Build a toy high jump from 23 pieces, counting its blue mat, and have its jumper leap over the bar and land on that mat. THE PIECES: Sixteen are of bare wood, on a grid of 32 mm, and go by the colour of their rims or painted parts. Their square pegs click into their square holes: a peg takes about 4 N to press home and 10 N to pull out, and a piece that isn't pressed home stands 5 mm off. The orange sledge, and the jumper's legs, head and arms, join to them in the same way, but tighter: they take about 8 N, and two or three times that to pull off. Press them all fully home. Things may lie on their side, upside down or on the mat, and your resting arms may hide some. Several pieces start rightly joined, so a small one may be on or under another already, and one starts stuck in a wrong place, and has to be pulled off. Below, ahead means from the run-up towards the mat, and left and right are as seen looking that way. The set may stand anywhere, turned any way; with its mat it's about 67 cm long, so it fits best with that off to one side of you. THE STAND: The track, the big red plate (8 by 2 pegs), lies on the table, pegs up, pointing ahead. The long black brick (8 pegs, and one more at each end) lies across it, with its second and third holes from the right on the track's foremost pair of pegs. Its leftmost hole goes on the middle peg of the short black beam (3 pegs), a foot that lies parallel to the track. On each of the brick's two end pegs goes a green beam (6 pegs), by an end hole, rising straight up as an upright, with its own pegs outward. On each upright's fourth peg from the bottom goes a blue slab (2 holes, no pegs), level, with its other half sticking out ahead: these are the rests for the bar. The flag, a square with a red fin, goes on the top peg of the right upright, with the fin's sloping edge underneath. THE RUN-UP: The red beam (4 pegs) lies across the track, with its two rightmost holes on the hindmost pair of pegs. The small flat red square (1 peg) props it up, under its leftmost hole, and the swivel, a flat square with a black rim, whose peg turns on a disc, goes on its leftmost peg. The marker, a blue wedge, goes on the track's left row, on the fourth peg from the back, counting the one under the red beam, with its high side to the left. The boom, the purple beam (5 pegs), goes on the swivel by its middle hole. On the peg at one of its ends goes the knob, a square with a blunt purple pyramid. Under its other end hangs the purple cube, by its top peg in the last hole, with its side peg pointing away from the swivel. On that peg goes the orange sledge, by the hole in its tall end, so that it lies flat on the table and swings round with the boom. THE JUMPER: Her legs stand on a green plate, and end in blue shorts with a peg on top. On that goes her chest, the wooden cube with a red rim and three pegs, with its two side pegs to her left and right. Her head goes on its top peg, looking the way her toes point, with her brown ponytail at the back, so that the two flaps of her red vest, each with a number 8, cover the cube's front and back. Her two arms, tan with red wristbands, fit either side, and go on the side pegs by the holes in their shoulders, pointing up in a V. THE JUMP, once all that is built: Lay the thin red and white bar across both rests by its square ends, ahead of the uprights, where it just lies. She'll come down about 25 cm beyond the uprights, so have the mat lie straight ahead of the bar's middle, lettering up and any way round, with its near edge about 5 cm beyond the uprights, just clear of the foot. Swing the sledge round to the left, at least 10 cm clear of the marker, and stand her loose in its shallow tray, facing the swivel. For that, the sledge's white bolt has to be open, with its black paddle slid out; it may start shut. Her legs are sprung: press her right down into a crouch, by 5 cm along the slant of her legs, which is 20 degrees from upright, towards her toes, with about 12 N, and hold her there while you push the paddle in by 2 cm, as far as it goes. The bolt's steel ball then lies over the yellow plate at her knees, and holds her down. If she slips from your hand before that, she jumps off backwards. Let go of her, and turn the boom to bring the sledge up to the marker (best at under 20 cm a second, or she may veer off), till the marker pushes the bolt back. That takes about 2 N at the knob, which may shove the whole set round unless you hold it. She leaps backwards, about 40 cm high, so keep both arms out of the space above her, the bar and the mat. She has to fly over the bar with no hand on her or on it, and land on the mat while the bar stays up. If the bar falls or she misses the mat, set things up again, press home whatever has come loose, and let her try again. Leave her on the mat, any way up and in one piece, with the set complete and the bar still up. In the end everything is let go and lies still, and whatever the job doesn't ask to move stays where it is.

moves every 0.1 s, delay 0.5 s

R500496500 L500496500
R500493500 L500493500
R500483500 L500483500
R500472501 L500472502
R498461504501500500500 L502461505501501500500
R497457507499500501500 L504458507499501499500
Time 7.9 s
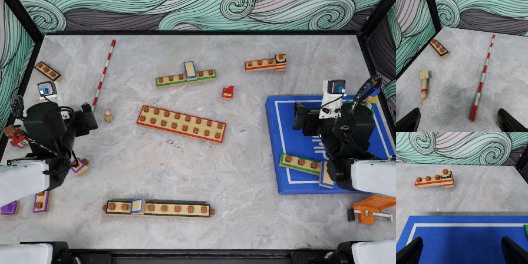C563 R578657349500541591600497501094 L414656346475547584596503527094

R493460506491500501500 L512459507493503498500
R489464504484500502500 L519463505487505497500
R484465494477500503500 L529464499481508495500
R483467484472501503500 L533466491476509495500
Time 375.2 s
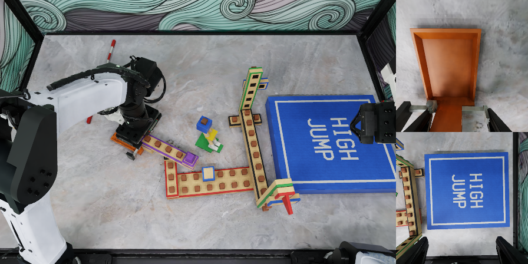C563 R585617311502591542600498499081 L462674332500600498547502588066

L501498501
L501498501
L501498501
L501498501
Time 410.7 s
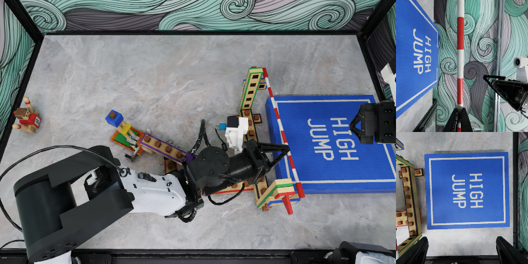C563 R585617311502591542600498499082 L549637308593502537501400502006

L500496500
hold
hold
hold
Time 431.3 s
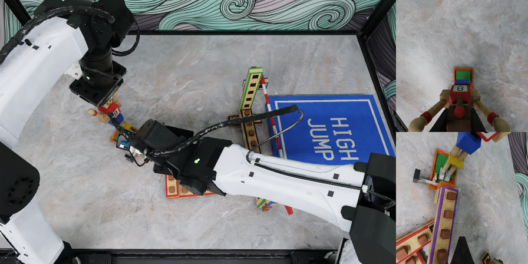C563 R478651318467572561524444579000 L445634337477597507547504588026

R467509492510492499500 L498496500
R467508493511492499500 L498498501
R463509492511491499500 L498499501
R470508494509493499500 L499499501
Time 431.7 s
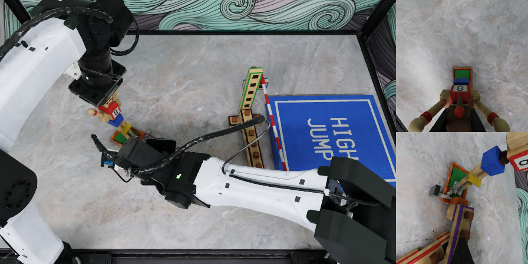C563 R469656314463569562514438577000 L445633337478597510546502589026

R477509497508494500500
R481508502508496501500
R481510502507496501500
R484508501506497501500
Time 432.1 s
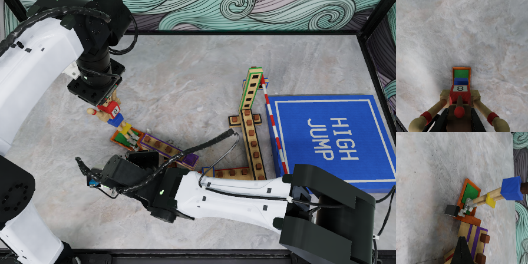C563 R460661309459566563504432574000 L445632337478597511546500589026

R488507503505498501500
R492504506504499502500
R494505508503500502500
R496508508503500501500
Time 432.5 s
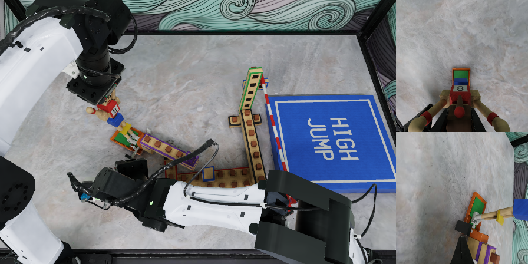C563 R454665307455564563497429570000 L445631337478597511546500589026

R498510507
R499511507
R500512508
R501512507
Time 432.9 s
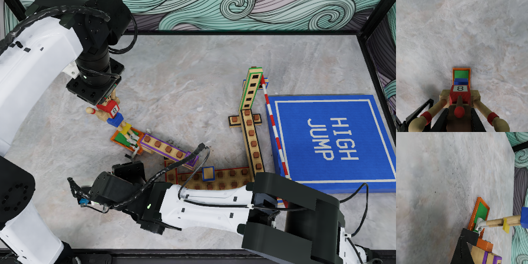C563 R452668307454562563495427568000 L445631337477597511546500589026

R503512507
R503511506
R504510506
R504510506
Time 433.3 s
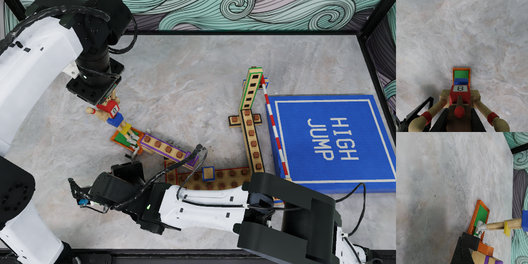C563 R451669307452561564495426567000 L445631337477597511546500589026

R504511506
R504510505
R503506503
hold
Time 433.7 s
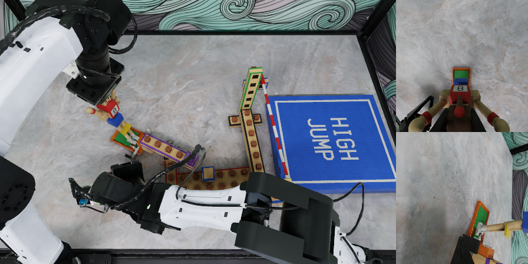C563 R450669307452560564495426567000 L445631337477597511546500589026

R499498500
R499498500
hold
hold
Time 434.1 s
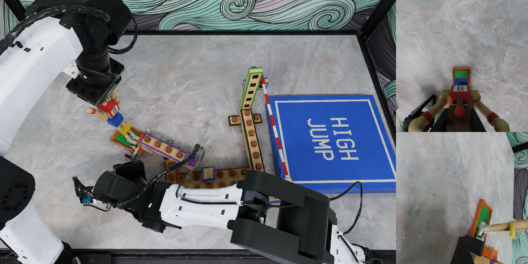C563 R451672309453561564495426567000 L445631337477597511546500589026

hold
L500503500
L500506500500499500490
L500508501
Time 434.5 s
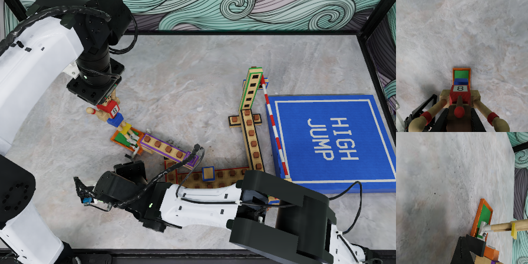C563 R451672309453560564495425566000 L445632337477597511546500589026

L500508500
L500508499
L500508499
L500508499
L499507499
L499506499
L499505499
L499505498
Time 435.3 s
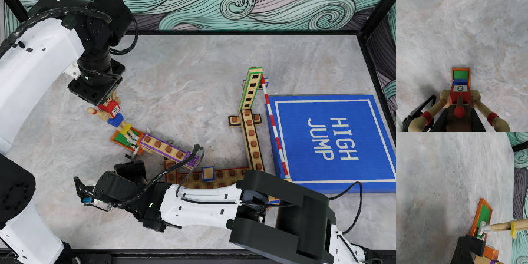C563 R451672309453560565495425566000 L445632337478597511545500589026

L499505498
L499504498
hold
hold
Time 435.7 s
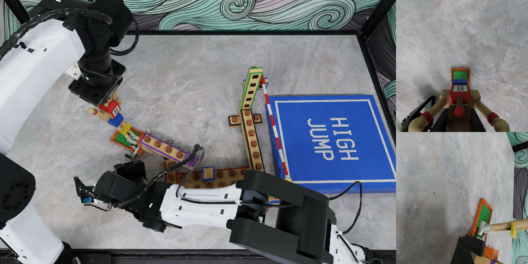C563 R451672309453560565495425566000 L445633338478597511545500589026

hold
hold
L500498499
L500498500
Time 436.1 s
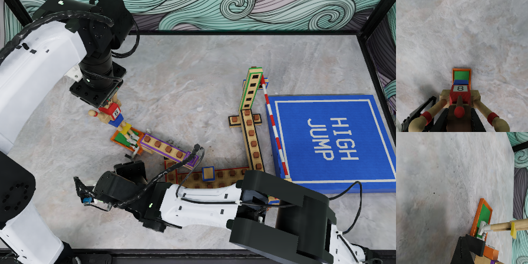C563 R451672309453560565495425566000 L445635337477597510545501589026

L500498500
L500498500
L500498500
L500498500
L500504499
L501509498499500500490
L502514496497500499490
L502517495496500499490
L503522493493500499490
L504527491491500499490
L505529490489500499490
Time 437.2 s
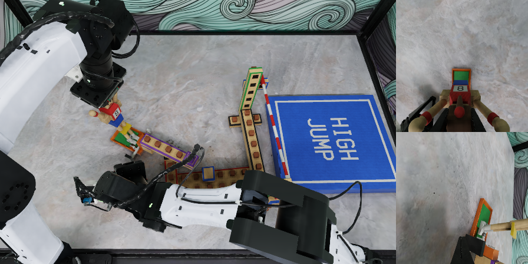C563 R451672309453560565495425566000 L445635337477597510545501589026

L505530488487500499490
L506532486485500498490
L506536484484500498490
L506536484484500498490
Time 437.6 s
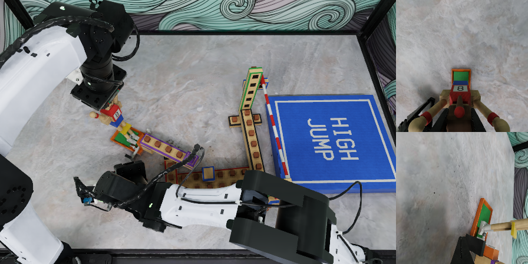C563 R451672309453560565495425566000 L445637337477597511545500589026

L506535484484500499490
L503522490490500499490
L501510496495500500490
L500501498498500500490
L500493500500500500490
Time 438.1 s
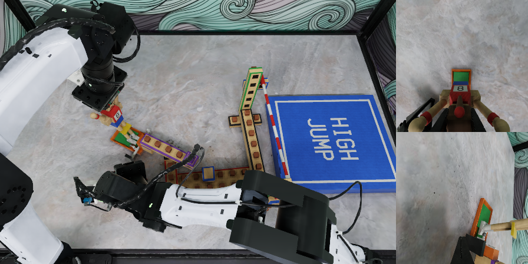C563 R451672309453560565495425566000 L445637337477597511545500589026

L501495500
L501495501
L501499501
L501502501
L501502501
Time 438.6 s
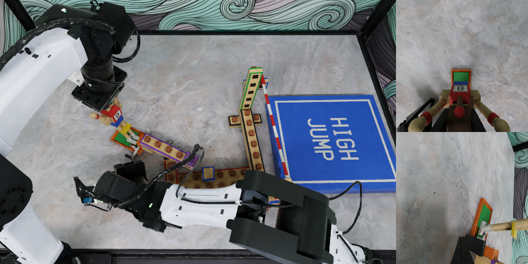C563 R451672309453560565495425566000 L445637337477597511545500589026

L501502501
L501502501
L501502501
L501502501
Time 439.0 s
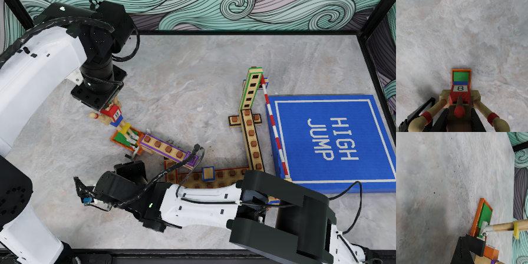C563 R451672309453560565495425566000 L445636337477597511545500589026

L501502501
L501502501
L501502501
L501502501
L501502501
L500502501
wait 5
R500499501 L502506498498500499490
R501499502500501501500 L504513495495500499490
L506520491492500498490
L508526487489500497490
L510532485489500497490
L511539483488500497490
L512544481488500497490
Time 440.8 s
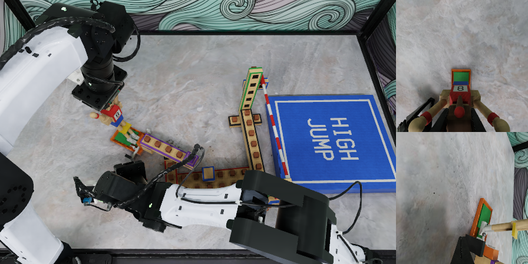C563 R451672309453560565495425566000 L445637337477597511545500589026

L513545480487500497490
L512545479487500497490
L512545478487500497490
L512544477487500497490
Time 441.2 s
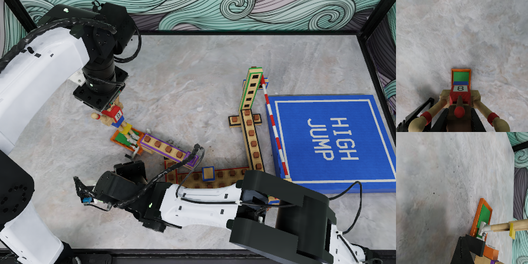C563 R451672309453560565495425566000 L445639337477597511545501589026

L511543476486500497490
R502500504 L510539476486500497490
R504500507 L508536476485500496490
R505501508 L507534476485500496490
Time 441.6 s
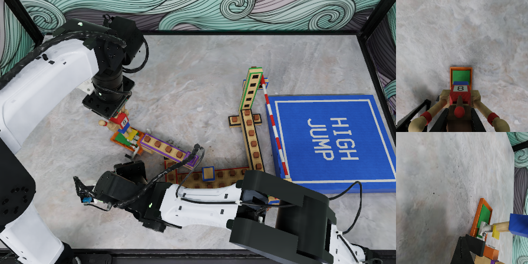C563 R451672309453560565495425566000 L448645336478597510545501589026

R506501507 L507534477485500496490
R506502506 L508533478485500496490
R506502506 L508533478485500496490
R505501507500497498500 L508533477485500496490
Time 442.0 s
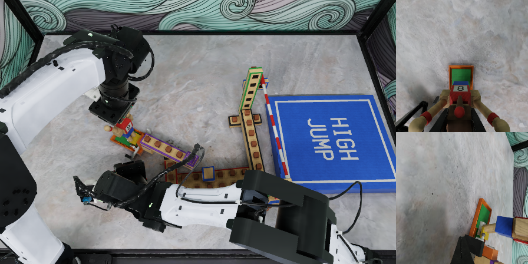C563 R451672310453560565496425566000 L449649335478597510545501589026

R506500508500497498500 L507534477485500496490
R509500511500498498500 L507534477485500496490
R511499514501499498500 L507533478485500496490
R512498514502501497500 L507533478485500496490
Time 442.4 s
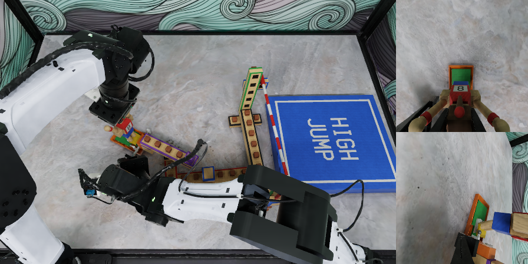C563 R453672313454559566498425566000 L449649335478597510545501589026

R511497512502502497500 L508533478485500496490
R511496512503502497500 L507534477485500496490
R511496511503502497500 L507534477485500496490
R511496511502502497500 L507533477485500496490
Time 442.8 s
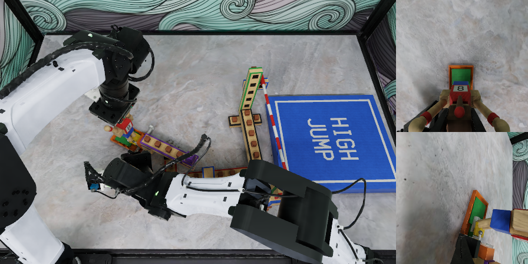C563 R455672316455560566498425566000 L449649335478597510545501589026

R511496511502502498500 L508533478485500496490
R508496507502501498500 L508533478485500496490
R504497503501499499500 L507533478485500496490
R502497500500498499500 L506531479486500497490
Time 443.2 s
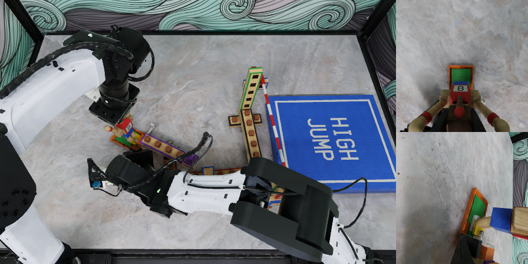C563 R455673317455560566498425566000 L449649335478597510545501589026

R500497498 L505528481487500497490
R500497498 L504525484489500498490
R501497498 L503522486490500498490
R501497498 L503520487492500498490
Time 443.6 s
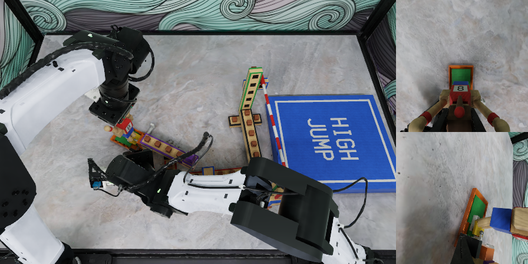C563 R455673317455560566497425566000 L449649335478597510545501589026

R501497498 L502517489493500499490
R501497498 L502515490494500499490
R501497498 L501513492495500499490
R501497499 L500512493496500499490
R500497499 L501513493495500499490
R500498499 L502514493495500499490
L503514493495500499490
L502514493495500499490
L502514493495500499490
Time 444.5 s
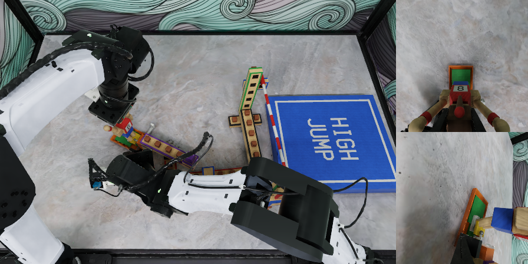C563 R455672317454560566497425566000 L449649335477597511545500589026

L502514493495500499490
L502514493495500499490
L502514493495500499490
L502514493495500499490
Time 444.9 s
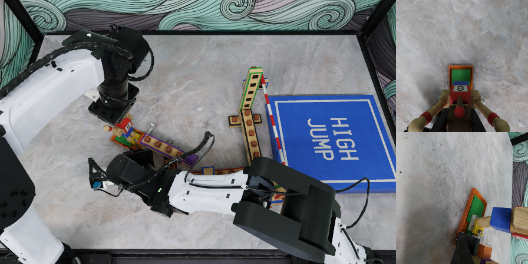C563 R456672317454560566496425566000 L449649335477597511545500589026

L502514493495500499490
L502514493495500499490
L502514493495500499490
L502514493495500499490
R497500494 L501509496497500499490
R493500487 L501504500500500500490
R488499479 L500501500
R485498473499500502500 L500499500
R481484470
R481470472499500503500 L499499500
R486468481500502503500 L500499500
R495470486500502504500 L500499500
R504481486499502504500
R515488478498502503500 L500499500500500500514
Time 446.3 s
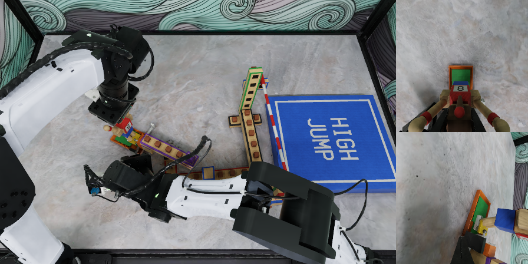C563 R454672313455561565494425566000 L449649335477597511545500589026

R524492469497501503500 L500499500500500500514
R521494470497501503500 L500499500500500500512
R520491469497500505540
R520490470498501507540
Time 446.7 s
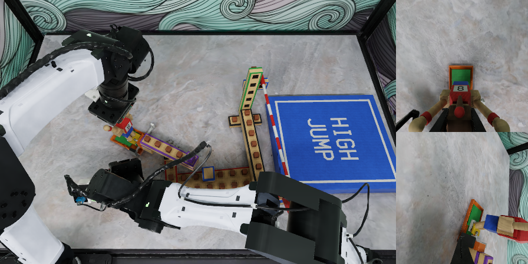C563 R451663307453560564496425567000 L449649335477597511545500589026

R525492468498501506527
R523491466498500508500 L500497500
R522490466499500509500 L501495499
R523492467499500509500 L501494499
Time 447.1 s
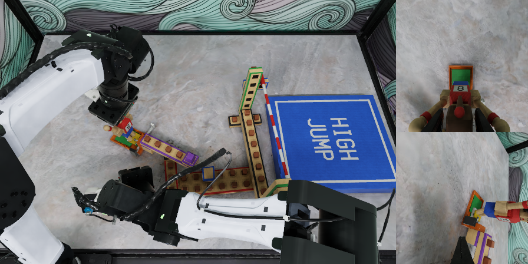C563 R458660300452561563497427568006 L449649335477597511545500589039

R524493467499500508500 L502489497
R524494467499500508500 L503484495
R518495474499501508500 L503485495
R513497480499501507500 L509485491
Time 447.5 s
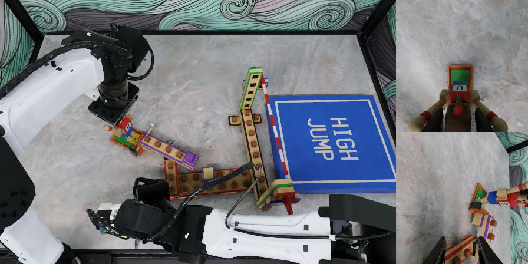C563 R468657291449561561498429570039 L449648335478597512545500589040

R510498485499501506500 L513486487497500501500
R506500489500501505500 L525492482
R501500493500501504500 L533500478
R497500496500502504500 L526506480497499501500
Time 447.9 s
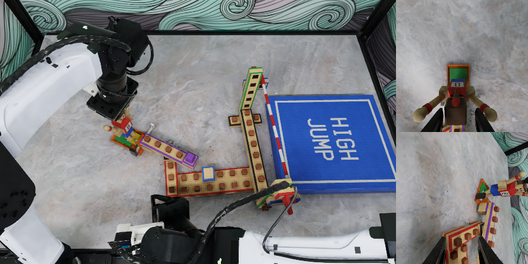C563 R477655280445559559499429571039 L450644336478597513545498589040

R497501497500502503500 L525512481497498501500
R497501497 L526516482498497501500
R497502496 L529520480498497501500
R497502497 L533525477498498501506
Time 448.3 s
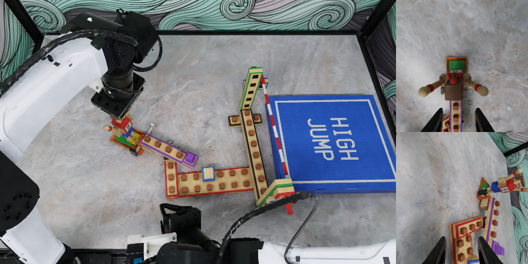C563 R481654276442557558501430571039 L456639334479597514546498589040

R499504498 L533527477498497500506
R500505500 L530526479499497500500
R501506500 L520520486499496499500
R501506500 L517518487499497499500
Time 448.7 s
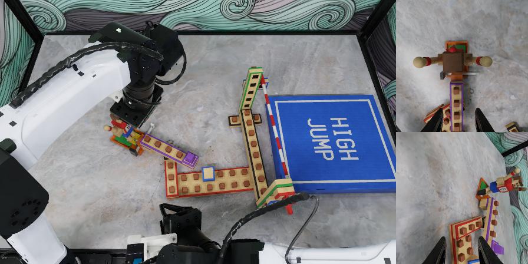C563 R481653276442556559503430571039 L465641329478597513547499588040

R501504499 L515516488499497500500
L515517487
L514517486
L511515488
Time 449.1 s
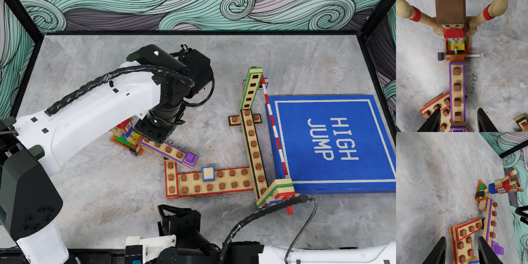C563 R480653275441555559506430571039 L476647322478597512548500588045

L507512490
L505511491
L505512491
L505512491
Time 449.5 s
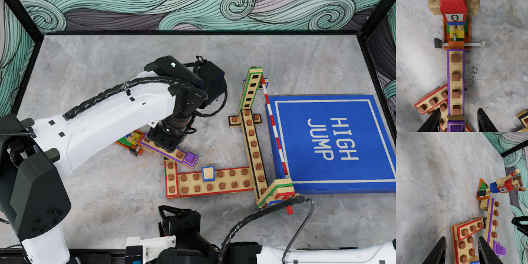C563 R480654275441555559505430571039 L482650320478597513547499588045

L506511490
L504510491
L502508492
L500508494
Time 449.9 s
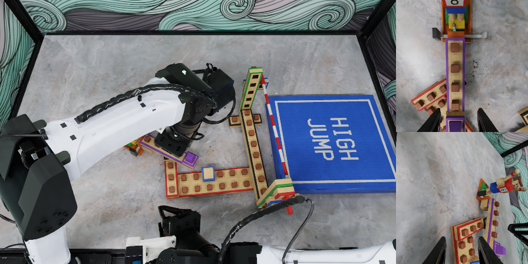C563 R480654275441555559505430571039 L485652318478597513547498588045

L499507494
L499507494
L499507494
L499507495
